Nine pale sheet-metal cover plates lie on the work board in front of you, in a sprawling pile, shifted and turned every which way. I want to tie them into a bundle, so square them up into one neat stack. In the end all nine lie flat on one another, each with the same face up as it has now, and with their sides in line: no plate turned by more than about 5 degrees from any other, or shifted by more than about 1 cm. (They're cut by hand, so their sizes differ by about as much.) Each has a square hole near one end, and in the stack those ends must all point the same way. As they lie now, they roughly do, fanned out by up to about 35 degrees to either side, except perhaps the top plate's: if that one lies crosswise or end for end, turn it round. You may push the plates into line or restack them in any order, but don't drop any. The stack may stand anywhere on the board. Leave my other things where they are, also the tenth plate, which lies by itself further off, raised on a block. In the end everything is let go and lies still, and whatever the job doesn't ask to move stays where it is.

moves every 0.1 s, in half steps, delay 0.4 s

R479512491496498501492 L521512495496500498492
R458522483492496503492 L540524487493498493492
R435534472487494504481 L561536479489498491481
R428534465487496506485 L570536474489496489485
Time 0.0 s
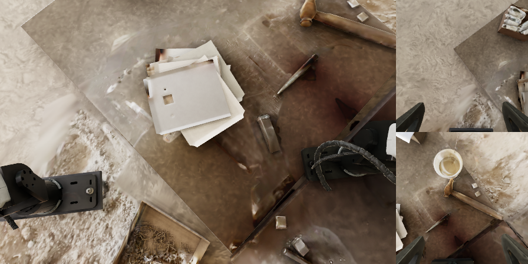C578 R583555331496589545600500509094 L401552310494587548599500513095

R432530461489500505492 L568530472491492491493
R436528460489502505485 L564532472491490491486
R436528462489502505485 L564536472491488489486
R438530464491502505492 L562538473491488489492
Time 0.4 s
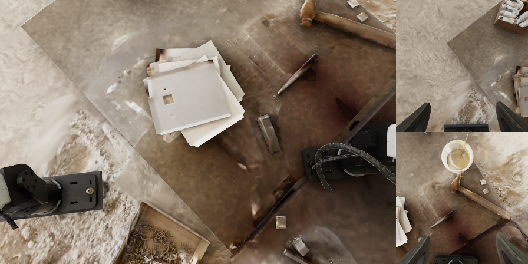C578 R575560329492592538599503515077 L408557309498590543599497511076

R436532466491504505485 L561536477493488489485
R436532466491504505485 L563536480493488489485
R437532468491504507492 L563536480493488489492
R437534470491504507485 L563538480493488489485
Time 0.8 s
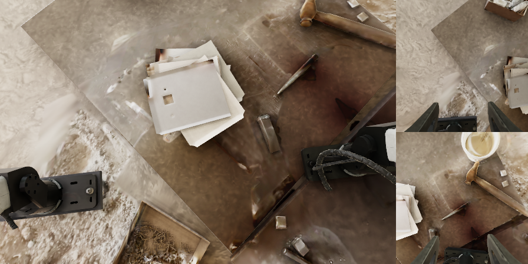C578 R563566324488595529598507519059 L419564304503593536599492511059

R435536470489504507485 L563540480493486489486
R431536469489502507492 L563540480491486489493
R429540469487502508486 L563540482491488489486
R429548471485502508486 L563540484492488487486
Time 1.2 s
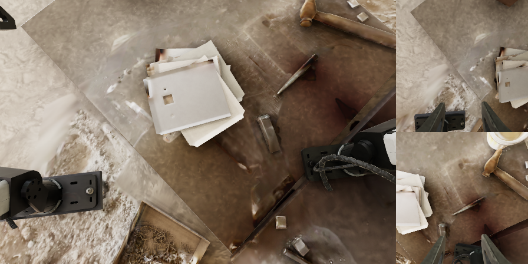C578 R552573318485597521597510522041 L431572301508595529598488513041

R427552471483502508492 L565544482492488487493
R444536479487502506500 L546530488493490489500
R442534477487502508500 L550532488493490489500
R437536472485502510500 L558538487492490487500
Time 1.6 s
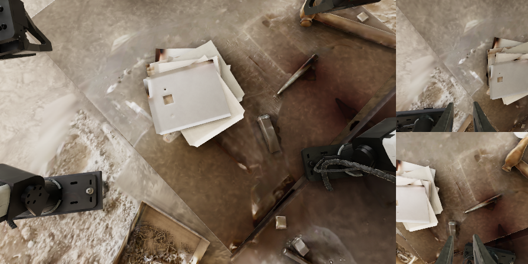C578 R542579313483597516596513524021 L441579297512596524598484515021

R426548463481498510500 L571552479486494486500
R443538471483500508500 L554540485487494488500
R443538473483500508500 L554538487488492486500
R437538470483500508500 L560542485490492487500
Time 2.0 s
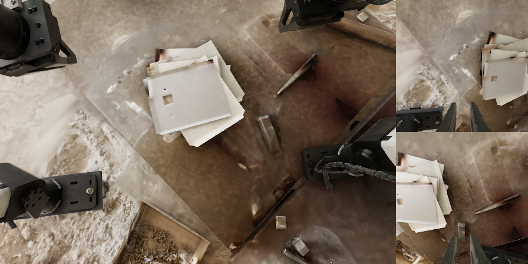C578 R534585310481598511596516525017 L449584295514597521596481519018

R426550461481496508500 L571554477486494486500
R444540467483498506500 L557542481487496488500
R447538469483500508500 L554538485488494486500
R447534471485500508500 L554534487490494487500
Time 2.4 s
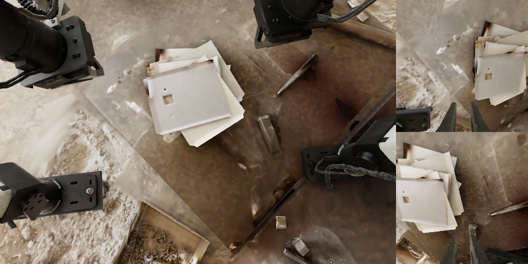C578 R525592307479598504595519526017 L457591293518597517595478521018

R446538467483498508500 L555540481487496488500
R461542471485498504500 L538542485489498491500
R478540479490500503500 L524540489493496493500
R490536485492502503500 L513536494495498495500
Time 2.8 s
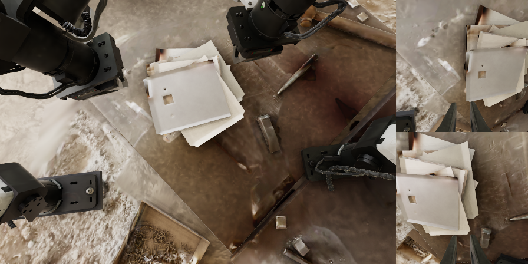C578 R516598304477597498593523527017 L465598291522597513594475524018

R492532485492502503500 L511532493495500495500
R492524487492500501500 L511524493495500495500
R492522487492500501500 L507520491
R494522487492500501500 L507520491
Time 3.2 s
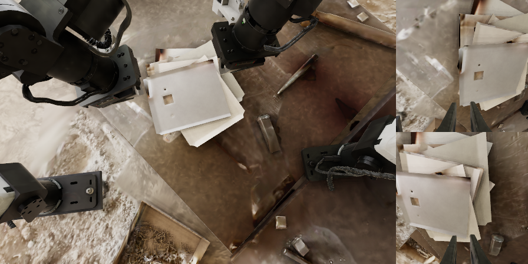C578 R512604302475597495593525527017 L470604290525596510593473526018

R496524483492500501500 L505524489
R498526484492500499500 L503526488494500499500
R498522486492500499500 L503522488494502499500
R498516486492500499500 L505514491
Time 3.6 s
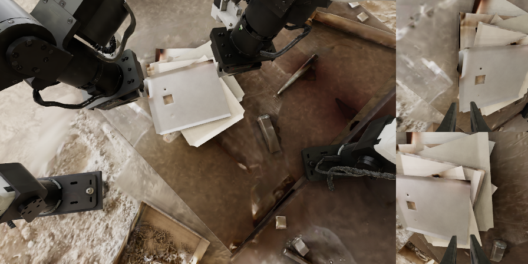C578 R511607302474596495593526527017 L470607290526596511592472526018

R498510486492500499500 L505510491
R498508484492500499500 L503508488
R500508484492500499500 L503508488494502499500
R500508484492500499500 L501508488494502499500
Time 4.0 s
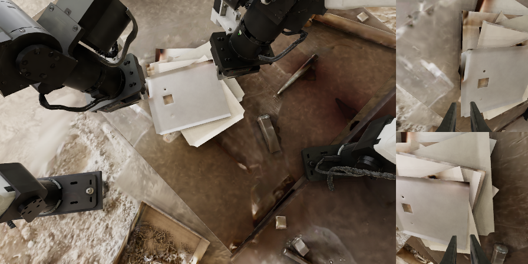C578 R511610302474596494593526527017 L470610290526596511592472526018

R500508484492500499500 L501508488494500501500
R499506488 L501506490
R499502492 L501502494
R500500496 L500500496
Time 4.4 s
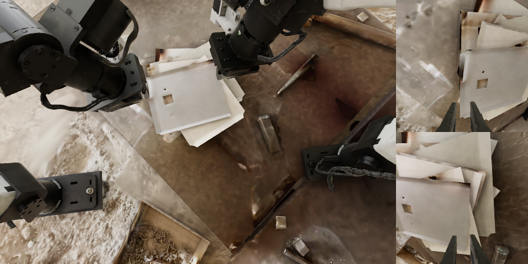C578 R511610302474596494593527527017 L471610290527596511592471526018

hold
hold
hold
R502512498 L498512498
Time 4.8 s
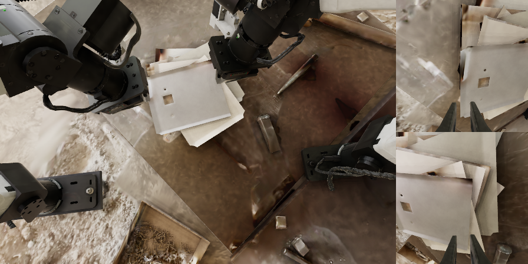C578 R510611300474596491593528526017 L471611289527596509592472526018

R502522500 L496522498
R502528500500498498500 L499528496
R498524504 L500524500
R495518507 L505516507
R493516509505498505500 L507514509504498497500
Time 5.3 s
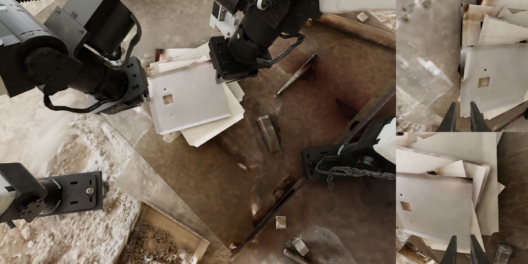C578 R511612300474596491593527526017 L471612289526596508592473527017

R493516507506498503500 L507516509504498497500
R493518507 L507518509
R493512509 L505512509
R495508509 L507506509
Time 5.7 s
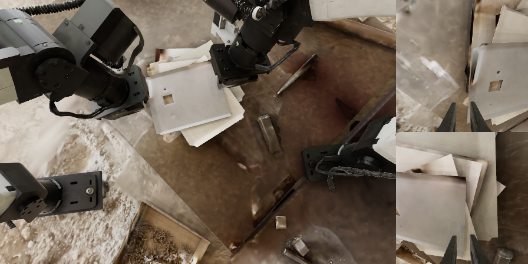C578 R512616299476596489593526525017 L470616287525597506593474527017

R495504509 L507500509504500497500
R497504510 L505500509
R497504508 L505500509
R497504508 L505500509
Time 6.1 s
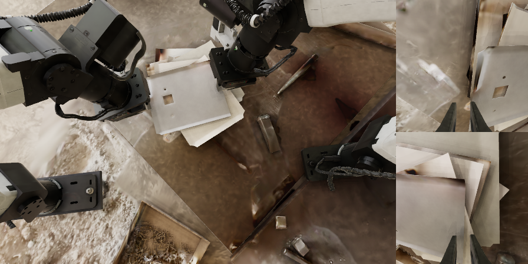C578 R511618299476596490593526526017 L470618287525597506592474528017

R497504508 L505500507
R497504508 L505500507
R497504508 L505500507
R489502505 L513498510
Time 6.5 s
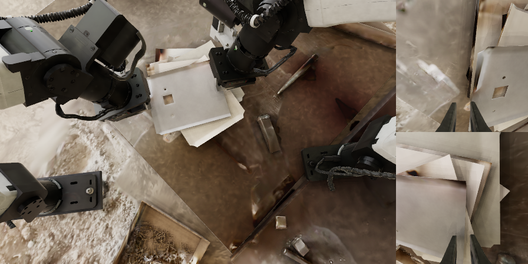C578 R511618299475596490593527526017 L470618288525597507592474528017

R482500502 L521496511
R476500501 L527496513
R472500501 L532496516
R469498502501498506500 L539490523507502489500
R463494505500496514500 L547488528512504481500
R447488504501494524500 L564480538518506472500
R429482503500492530500 L583472547523508465500
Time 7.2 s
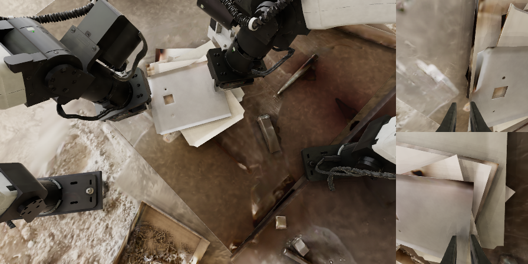C578 R510618299475596491593527527017 L471618288525597507592475529017

R439478503501492526500 L560468534515506474500
R439472501501492526500 L558460533515506474500
R441446501501492526500 L559434531515506474500
R441422501501494526500 L557408531515504474500
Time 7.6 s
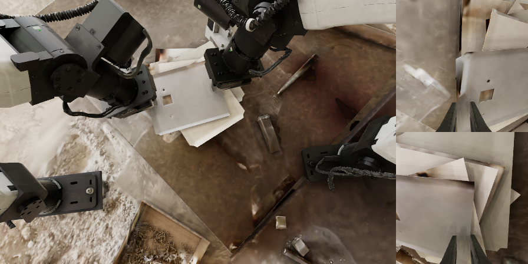C578 R509618299474596491592528527017 L473618290528596509592471528017

R443414503501486526500 L561398530515498474500
R445410505499480526500 L563394526515490474500
R447422507501472526500 L565406526518484472500
R446434511501466528500 L567418528520478470500
R446446513499464528500 L569426531520474470500
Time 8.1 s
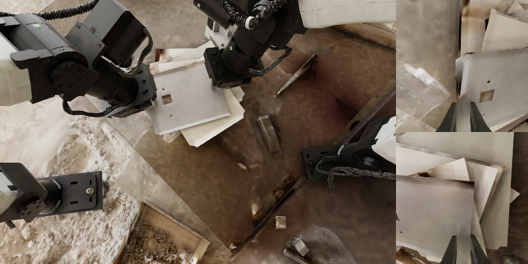C578 R509617299475596490592527527017 L474617289527596508592472528017

R446452511496462530500 L568430533520472470500
R447454507494462530500 L568430535522470470500
R449454506494462530500 L570430537524468469500
R449454504494462530500 L570430539524466469500
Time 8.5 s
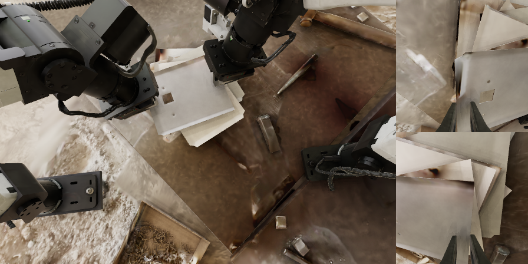C578 R509612300478597488590525535017 L475612287526596509589473535017

R452454500493462527500 L571430543524466469500
R454456498491462527500 L571430543524466469500
R456456497489462527500 L573430545526464469500
R458458495487462525500 L575432548526464469500
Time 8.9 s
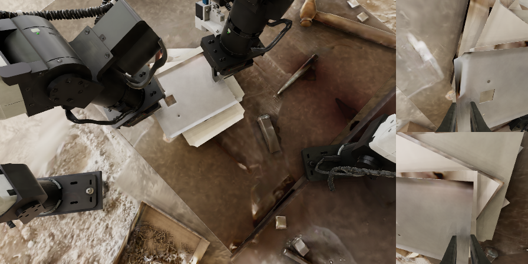C578 R509613303480597484585525547017 L477612285523597512584474548017

R461460491487462523500 L575432548526462471500
R463462487485464522500 L574434550526462471500
R466462484483464520500 L574436552526462473500
R468464480483466520500 L572438551526462473500
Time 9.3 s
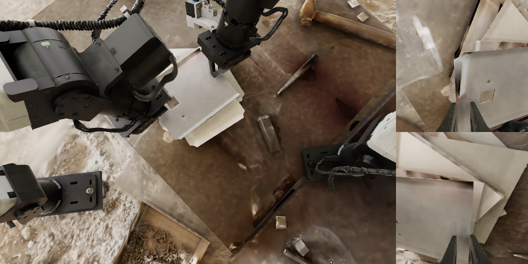C578 R508612305482597481576526559017 L479612283521597515576474560017

R468464478482466518500 L570440553525462475500
R471472472482474518500 L566448555525470475500
R474480467480482516500 L559454558527478475500
R478480463480488516500 L555454559527484475500
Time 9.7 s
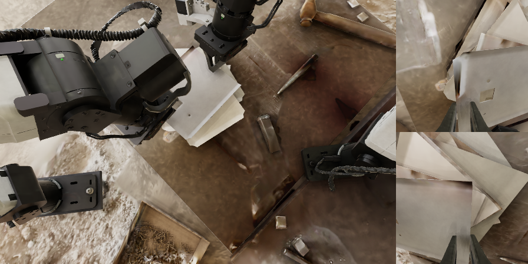C578 R507612308485596479566526570017 L482612281519596519566473570017

R478482463480492516500 L553456561529488475500
R476488463480494516500 L553462561529490475500
R476492463480494516500 L553468561529492477500
R476498463480496516500 L553472561529492477500
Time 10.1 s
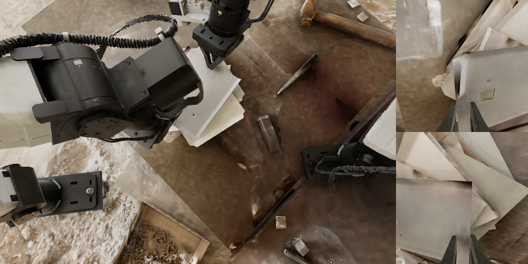C578 R506612310486596477559526576017 L484612280517597519559474577017

R476500463480496514500 L553474561531494478500
R477494461480496514500 L553468561531494476500
R477488461480496514500 L553464561531494476500
R477484461480496516500 L551458561531494476500
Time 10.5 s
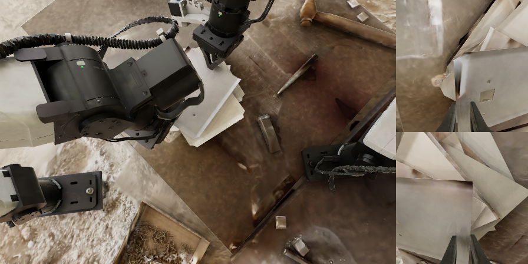C578 R506613310486596477558526577017 L485613281517597519557474578017

R477484461480496516500 L551458561531494478500
R477482461480496514500 L551456561531494478500
R477482461480496514500 L551456561531494478500
R477480461480496514500 L551456561531494478500
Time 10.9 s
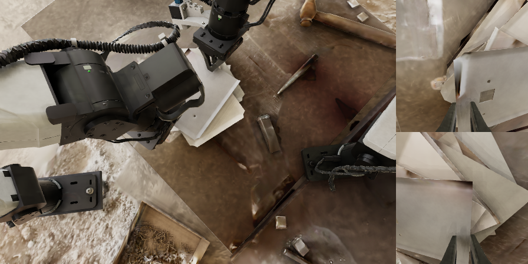C578 R506615310486596477558526577017 L485615281517597519557474578017

R477480461480496514500 L553456561531494478500
R477486461480496514500 L553462561531494478500
R477490461480496514500 L553468561531494478500
R477496461480496514500 L553474561529494475500
R477496461480496514500 L553474561529494475500
R477494461480496514500 L553472561529494475500
R477488461480496514500 L553466559529494477500
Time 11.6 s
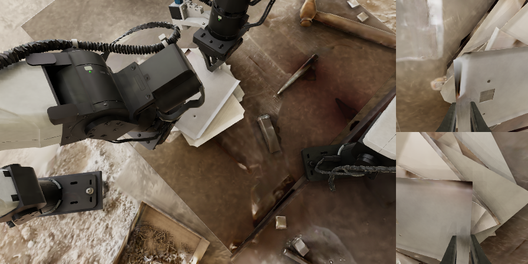C578 R506615310486596477558526577017 L485615281517597519557474578017

R477486461480496514500 L553462559529494477500
R477484461480496514500 L553460559529494477500
R477482461480496514500 L553460561529494477500
R477482461480496514500 L553460561529494477500
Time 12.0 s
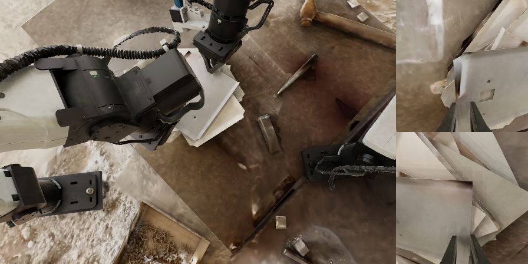C578 R506617310486596477558526577017 L485617281517597520557474578017

R477484461480496514500 L553460561529494475500
R477484461480496514500 L553458561529494475500
R477484461480496514500 L553458559529494475500
R477482461480496514500 L553458559529494475500
R477482461480496514500 L553458559529494475500
R489486478485496510500 L534466538522494483500
R501488494489498507500 L516476516516496488500
R511492509494498503500 L497484496507498495500
R521494525500500500500 L477492475500500502500
R518480520 L475478477501502504500
R516466516498500502500 L478466483505502507500
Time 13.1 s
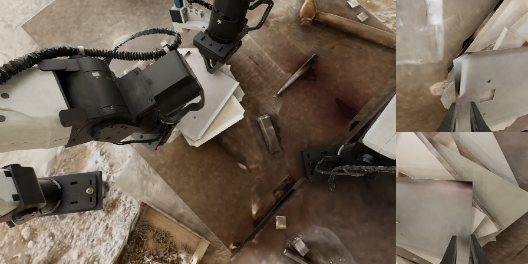C578 R506618310486596477558526577017 L485618281517596520557474578017

R513450508498502502500 L479450493505502507500
R512434503498504502500 L476440501505500509500
R514428498498508502500 L477434509505502509500
R517426496498512502500 L476436513505506507500
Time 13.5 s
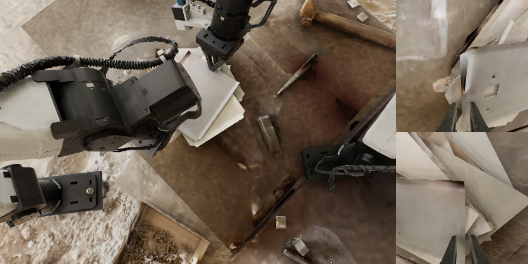C578 R508618312485596477557527577017 L485617278520596521557471577017

R522432487500526502500 L468454518505520507500
R527440481500538502500 L459468523505532509500
R529450473500548502500 L458474527503544508500
R528464469500552502500 L461480525501552508500
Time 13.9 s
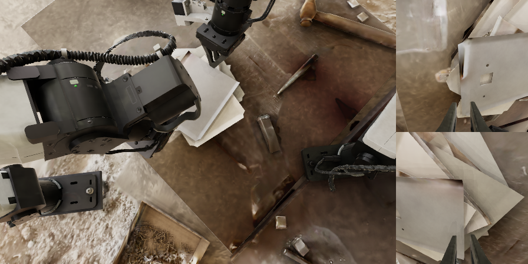C578 R508615312486596477558527577017 L485612277521596521558471576017

R519472474500556504500 L465484522501556506500
R513472477501558504500 L469484520501560504500
R507470477503558506500 L473484519501560504500
R501470474505556507500 L477484519500562504500
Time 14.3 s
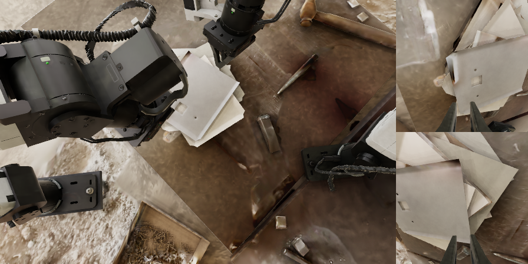C578 R511611309483596479569527567017 L482609282522595520567470568017

R501472476505556505500 L483484520500562504500
R498474480505558505500 L487484523500562504500
R498476482508558503500 L491484523500562504500
R500476482508560503500 L493484523500562502500
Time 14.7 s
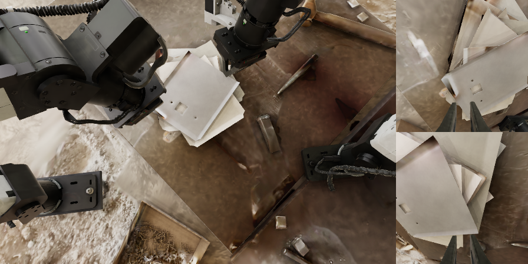C578 R515611303479596483584527547017 L478609287525596515582470549017

R498476484508560501500 L493484523498560502500
R498476488508562501500 L495486522498560502500
R495478489510562501500 L496484520498560502500
R497480490510562501500 L498484518498560502500
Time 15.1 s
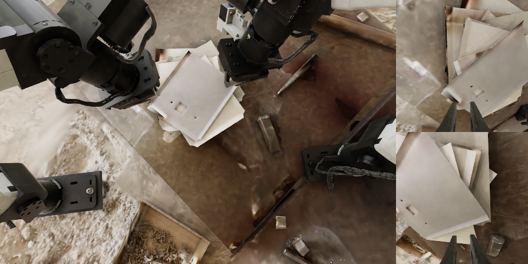C578 R515610297476596487593527525017 L476609292528596509592471526017

R495478489510562503500 L498484516498560502500
R493478493510562503500 L500486516496558501500
R491478495510564503500 L500486514496558503500
R491478495510564503500 L501486512496558503500
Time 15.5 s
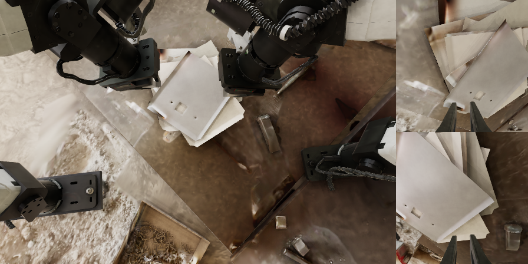C578 R514610292475597494597525501017 L477609297529596502596471500017

R490478497510564503500 L501486510494558503500
R492478499510564503500 L499486508494556503500
R493486505510556503500 L496494503494548503500
R495494509510548503500 L492502497492538503500
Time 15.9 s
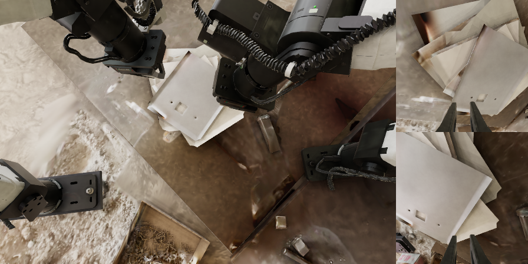C578 R511610287476597501594524477017 L479609302528596496593472475017

R496502516510534503500 L489510491492526503500
R500510518510522501500 L487510490492514503500
R506514517508514499500 L487508490492508501500
R506514515508510499500 L489510491492504501500
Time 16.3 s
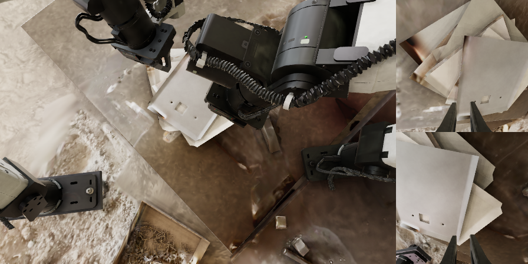C578 R509610284477597508586524456017 L481609306525596491584473452017

R504510515508508499500 L489516491492504501500
R502512514508506499500 L487520490492502501500
R502508514508506499500 L489518493492502501500
R504502515508504499500 L491512495494502501500
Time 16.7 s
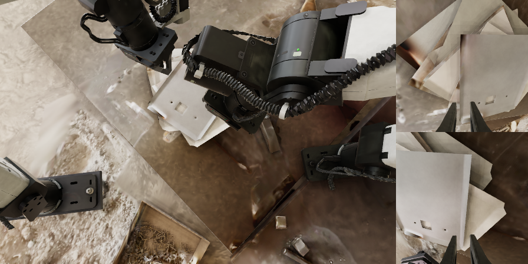C578 R509612284477597511582525448017 L481611306524596488580474446017

R504496515508504499500 L491506495494502501500
R504494513508504499500 L489504495494500501500
R506494513508504499500 L489502493492500501500
R506496513508504497500 L489502493492500501500
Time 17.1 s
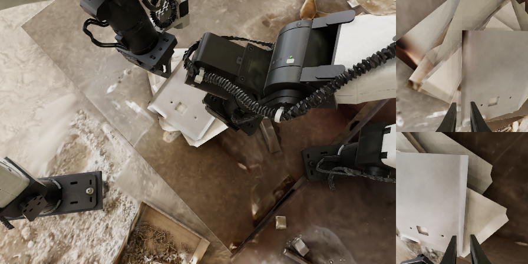C578 R509615284477597511581525447017 L480613305523596487580473446017

R507496511506504499500 L489502493492500501500
R505494507 L491502493494500501500
R503494504 L493500491
R502496502 L495500491
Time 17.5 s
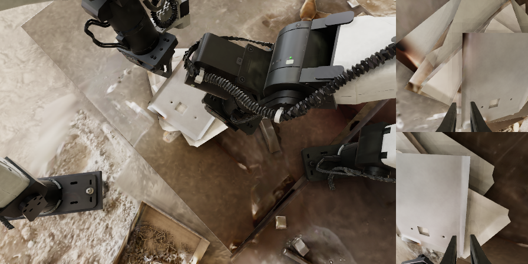C578 R509615284477597512581526447017 L481614305524596487580473446017

R502496500 L493500491
R502496500 L495500493
R500496500 L497498496
R500496500
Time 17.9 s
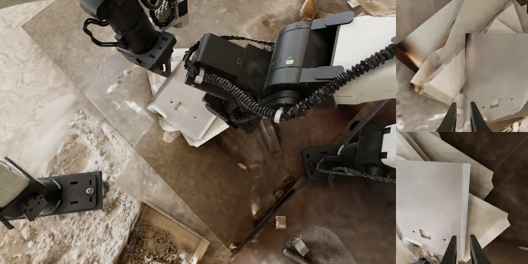C578 R509615286478596515580526446017 L480614306524596486579472446017

R500496500
R500496500
hold
hold
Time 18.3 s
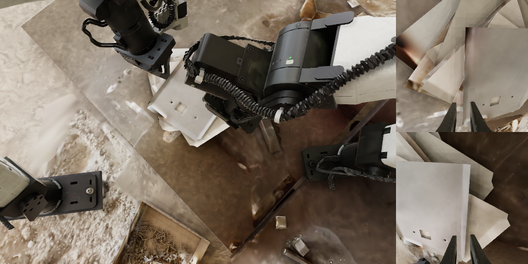C578 R509615286478596515580527446017 L480614305524596485580472446017

hold
hold
R502506500 L503504504502502500500
R502512500500502498500 L505510507
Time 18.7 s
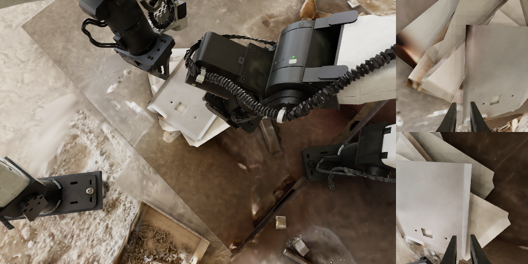C578 R509614286477596515580527446017 L479614304523596484580472446017

R502516500 L509514509
R502514502 L509510511504504499500
R498516504 L509510511504504497500
R496520503 L511510511506504497500
R494518503 L510510513506502497500
R493514505 L510510513506502497500
R491510505 L511506511506502497500
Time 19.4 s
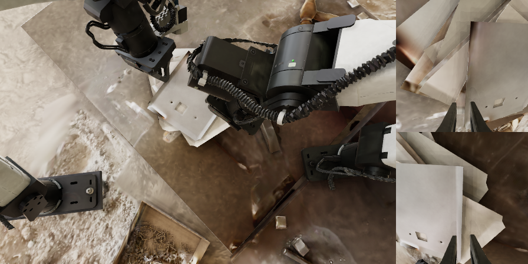C578 R511616285479597515580526446017 L479616304522596482580472447017

R491508505 L509504511507502495500
R494510503 L509502511507502495500
R496510503 L509502509506502497500
R496510503 L507502507504502497500
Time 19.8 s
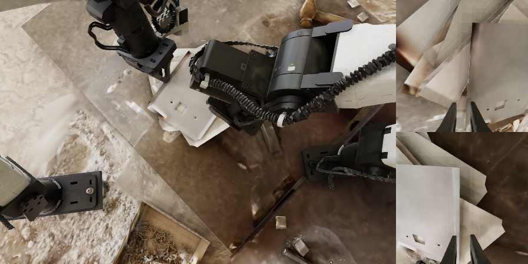C578 R511617285478596515580526446017 L479617304521596482580472447017

R498508504 L504502502
R500504502
hold
L499502496
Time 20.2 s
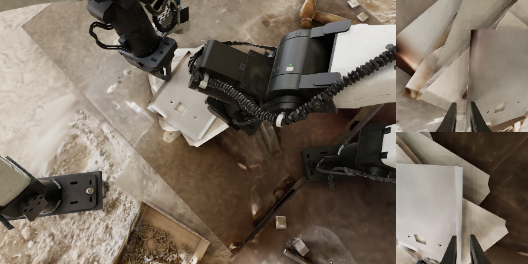C578 R510618285478596515580527446017 L480618305523596483579472446017

hold
hold
hold
hold
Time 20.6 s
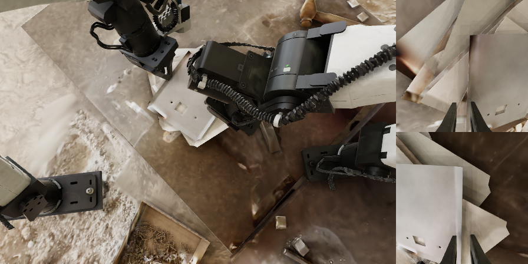C578 R510618285478596515580527446017 L480618306523596484579472445017

R493500505 L504498497
R489498509 L511498491
R482498512 L515498490
R478498513 L520498486
R472492517503500508500 L522496485499500496500
R466488518506502517500 L520496484495500491500
R450480526511502526500 L529492477492502487500
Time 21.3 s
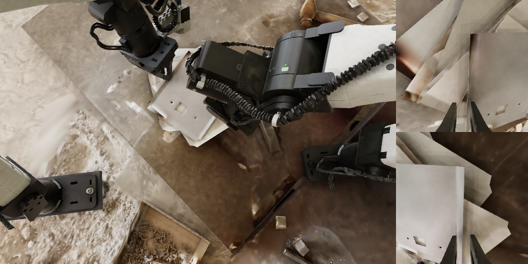C578 R509618286478596515580526446017 L480618306523596484578472445017

R433472536516504534500 L538490466486502482500
R433464536516504534500 L538486466486502482500
R435458534516504532500 L538482466486502484500
R448432528513502528500 L536454470488502484500
